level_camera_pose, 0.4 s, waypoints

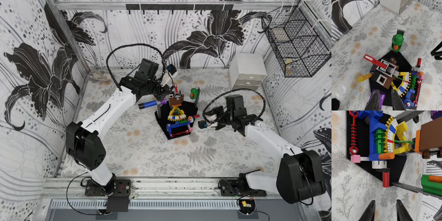R 191 772 429, -55 69 46, -20 -65 74, 31. L 7 653 502, 57 70 42, 59 1 -81, 15. Camera 903, -1 86 52, 100 1 0
R548693357445569546480435574031 L502663375557570542559501419015

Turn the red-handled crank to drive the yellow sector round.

done
